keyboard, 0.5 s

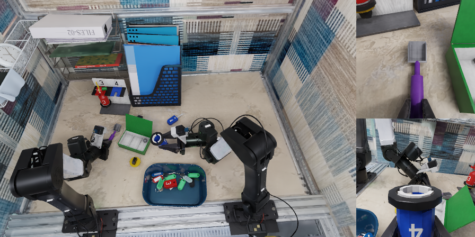R -67 752 398, -100 0 -6, -6 -12 99, 40. L -326 871 461, 30 54 79, 94 0 -35, 15. Camera 889, 0 83 56, 100 0 0

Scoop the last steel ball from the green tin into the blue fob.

R> x40 L> d5 r116 s4 k2 j1 x15
